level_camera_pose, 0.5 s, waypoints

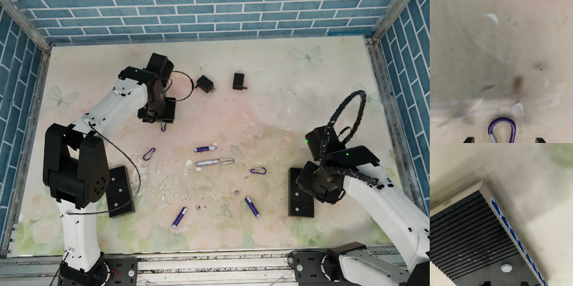R 244 773 151, -1 100 0, 84 0 -55, 20. L -173 802 377, 0 99 10, 100 0 -5, 41. Camera 828, -1 94 34, 100 2 0
R561693288499600500584500445020 L457700344500599510600500495041

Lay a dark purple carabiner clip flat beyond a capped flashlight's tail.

R561693288500600500584500445021 L456704344500600510600500494041
